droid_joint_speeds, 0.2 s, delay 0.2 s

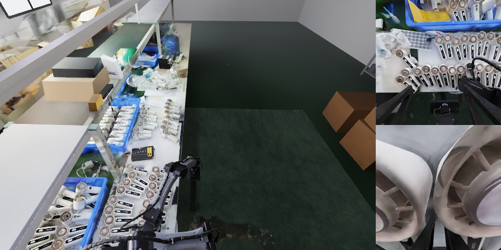R joints 66 142 120 -66 6 65, 215 147 14, 11 -1 -99, 2 -100 1, 18. L joints 13 77 97 -84 6 12, 273 335 312, 45 -1 -89, 0 -100 1, 93. Camera 18 457 1137, 3 -73 -68, -100 -4 0

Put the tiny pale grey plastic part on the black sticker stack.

[-0.01, 0.01, 0.02, -0.02, -0.02, -0.01, 0.91, 0.00, 0.00, 0.00, 0.00, 0.00, 0.00, 0.00]
